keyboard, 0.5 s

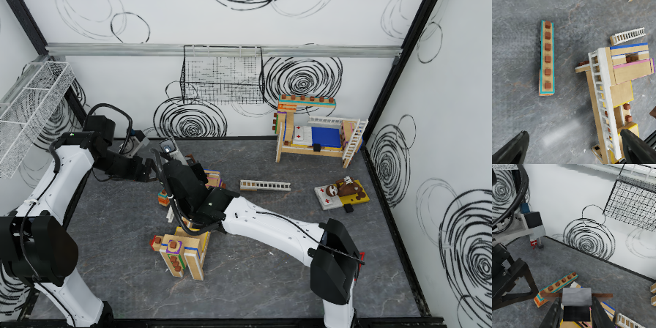R -168 583 483, -33 30 89, 91 -16 39, 26. L -290 687 519, 46 84 28, 87 -37 -33, 89. Camera 897, 1 77 64, 100 -1 0

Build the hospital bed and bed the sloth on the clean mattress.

R> d26 f19 w75 k5 e22 j10 x26 L> a4 f4 k1
